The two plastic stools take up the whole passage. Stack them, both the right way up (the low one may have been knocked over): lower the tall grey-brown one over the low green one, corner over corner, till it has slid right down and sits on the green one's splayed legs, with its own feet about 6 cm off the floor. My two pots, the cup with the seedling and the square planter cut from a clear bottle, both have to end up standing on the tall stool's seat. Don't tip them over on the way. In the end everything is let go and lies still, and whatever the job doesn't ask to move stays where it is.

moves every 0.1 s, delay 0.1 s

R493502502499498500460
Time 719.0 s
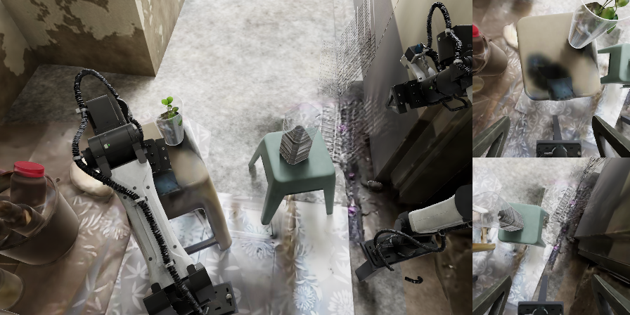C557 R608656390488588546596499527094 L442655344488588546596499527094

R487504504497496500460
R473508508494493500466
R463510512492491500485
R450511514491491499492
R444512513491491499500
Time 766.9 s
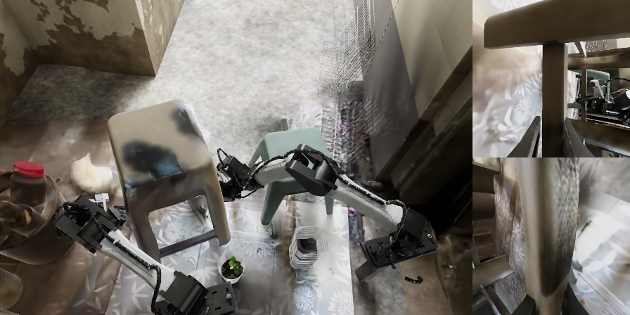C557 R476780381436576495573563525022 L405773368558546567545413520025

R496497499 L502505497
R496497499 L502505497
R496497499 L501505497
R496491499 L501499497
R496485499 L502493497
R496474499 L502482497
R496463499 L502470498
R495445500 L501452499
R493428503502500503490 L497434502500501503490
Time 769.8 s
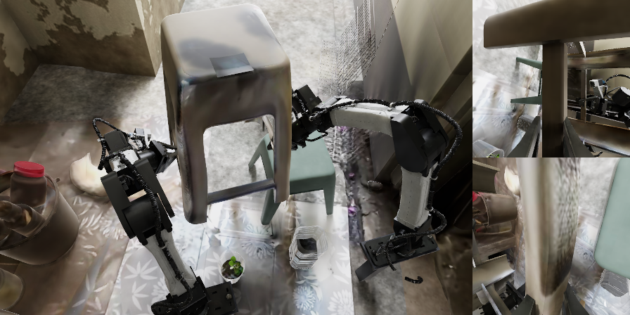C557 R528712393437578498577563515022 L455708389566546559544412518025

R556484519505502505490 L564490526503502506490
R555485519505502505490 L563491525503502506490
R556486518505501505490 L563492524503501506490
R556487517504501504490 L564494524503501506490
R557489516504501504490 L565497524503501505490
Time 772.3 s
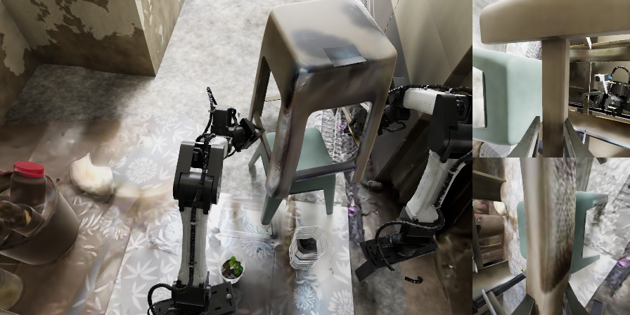C557 R592719414437576514578562513022 L520716413574546548547413511025

R490497487493499505490 L496500506504497504490
R490496487493499505490 L496499506504497503490
R490496488494499506490 L496498506504497503490
R490495488494499506490 L496498505504498502490
R490495489494499506490 L496497505503498502490
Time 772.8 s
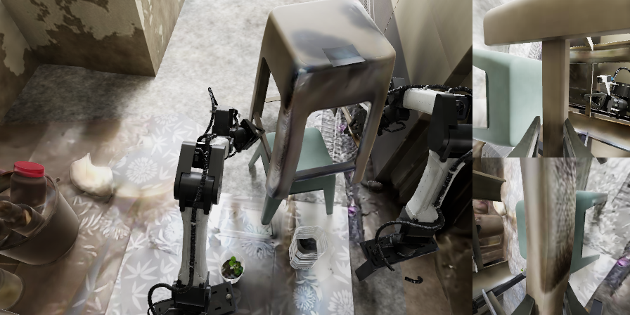C557 R593719414437577514578561512022 L520717413573548549549414512025

R490495489494499506490 L496496505503498501490
R490495490495499506490 L496495505504499501490
R490495490495500507490 L496494505504499501490
R491496491496500507490 L497494505504499500490
R491495493497500507490 L498493505504500500490
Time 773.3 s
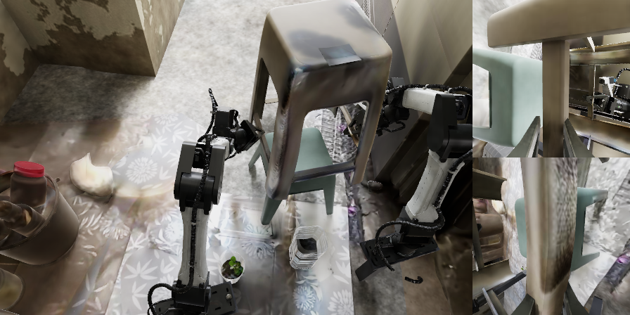C557 R592719413438578512578561511022 L519719413571549550550414513025

R492495494497500507490 L498492505504500500490
R492495495498500507490 L499491504504500499490
R493495495499500507490 L500491504503501499490
R493495496499500507490 L500491504503501498490
R493495496499499507490 L500491504503501498490
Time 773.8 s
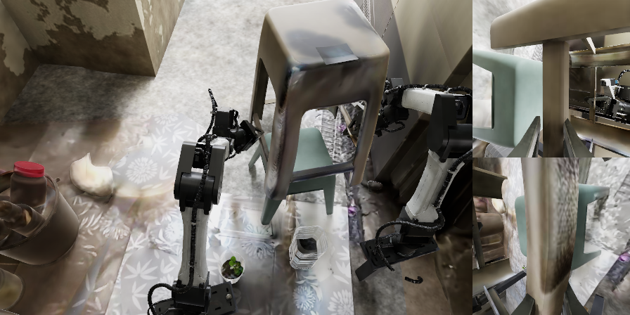C557 R592719412438578510578561510022 L519719413570550551551415513024

R493495496499499507490 L500491504503501498490
R492501497500500507490 L499495505504501499490
R490506498501500508490 L497500507505501500490
R489517500504500509490 L496509508507501501490
R489526502506501509490 L496516509509501501490
R489534504507500509490 L497524509510501501490
R490539506508499509490 L497528508510501501490
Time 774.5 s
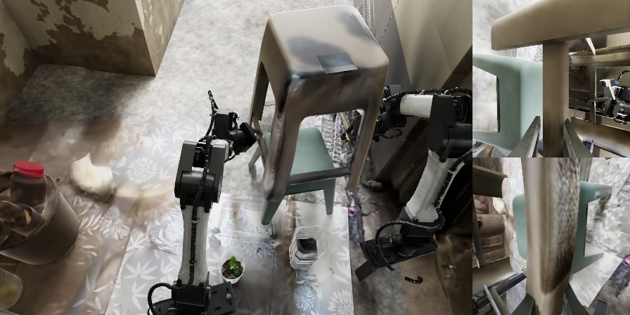C557 R591725410436576513577563510022 L518723414570550552553416510024

R490542508507499508490 L498532507508500501490
R491541508506499508490 L498534507507500500490
R492540508505498507490 L499534507507500499490
R492540507505498507490 L499535507506500499490
R493540506505498507490 L499534506506500499490
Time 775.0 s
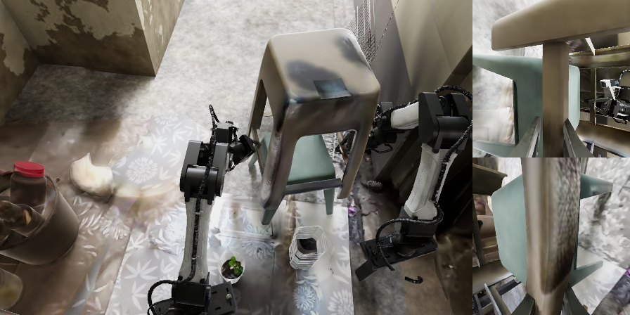C557 R590743410435574514576564511022 L518740414569550553555417507024

R493539506505499506490 L500534506505500499490
R493532507506499506490 L500527507505500499490
R494525507506500506490 L500520509505501499490
R494516508506500506490 L500511509505501499490
R494511508506500506490 L501506509505501499490
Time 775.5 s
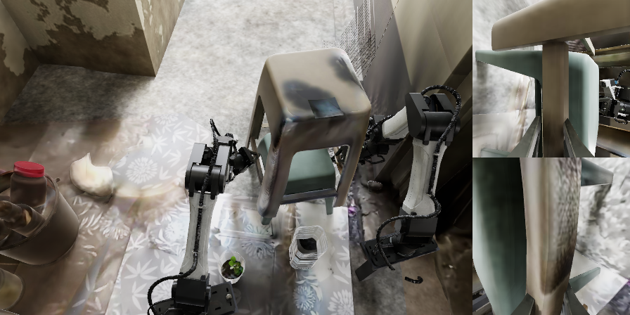C557 R590758410434574513576564512022 L517755413569549554555417507024

R494506507505500506490 L501501508504501499490
R494504506504500506490 L501498507504501499490
R494502505504500506490 L501497506503501499490
R494501505504500506490 L501496506503501499490
R494501504503500506490 L501497506503501498490
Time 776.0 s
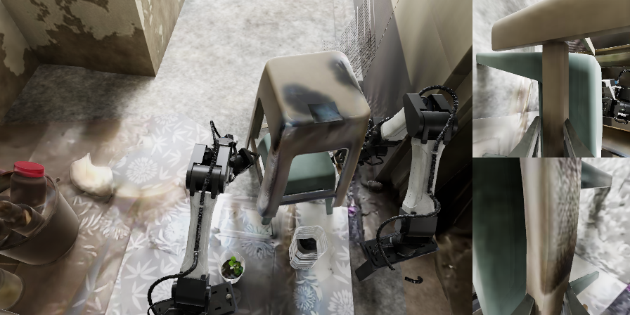C557 R590760410434574515575564513022 L517756414568548555555417505024

R494502504503500506490 L501497505
R495501502502500506490 L501497504
R495499501502500506490 L501496503
R495497500501499505490 L501495502
R495496500501499505490 L502495501
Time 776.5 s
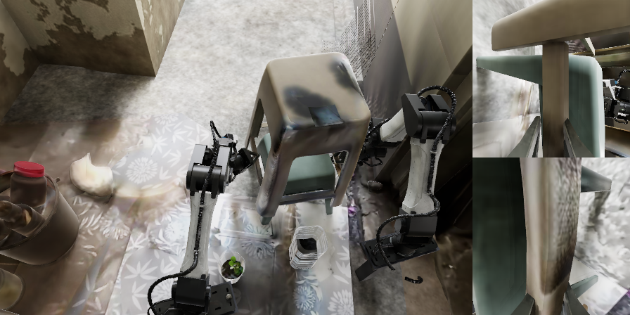C557 R589761412434573517575565515022 L517757415568548556556417503024

R495496499500499505490 L502495500
R495496499500499505490 L502495500
R496498499500499505490 L502498500
R496500499499499504490 L503501499499500497490
R497504498499499504490 L503506498498500497490
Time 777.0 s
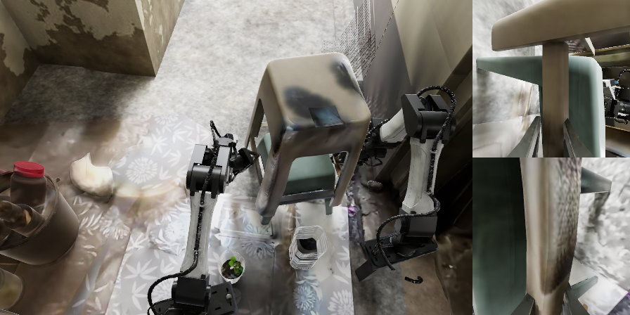C557 R589761412433573517575565515022 L517757415568548556556417502024

R497506498498499504490 L503509498497500497490
R497509499498498503490 L504512499497500497490
R498510500498498503490 L504514499497500496490
R498511500499498503490 L503514500498499496490
R498511500499499503490 L503514499499500497490
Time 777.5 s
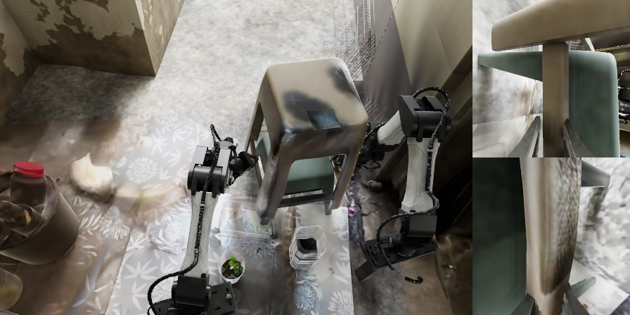C557 R589767411433573516575565513022 L517763415568548555556417504024

R497513500500499503490 L503514499499500497490
R497516499499499503490 L503517498498500498490
R497513500500499503490 L503514499
R497509503501499503490 L503509502
R497507505502498503490 L503506503
